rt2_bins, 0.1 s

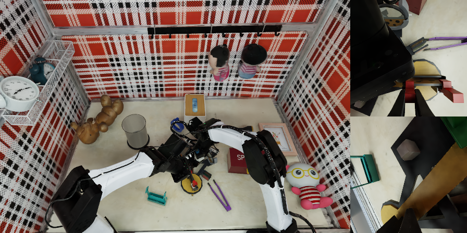R 278 2 59, -34 46 -82, 67 -50 -55, 0. L 239 7 116, 18 -50 -85, -94 -35 0, 11. Camera -124 52 898, 64 0 -77, -1 -100 -1

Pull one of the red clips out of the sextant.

0 128 128 128 128 128 128 255 128 128 131 128 128 128 255
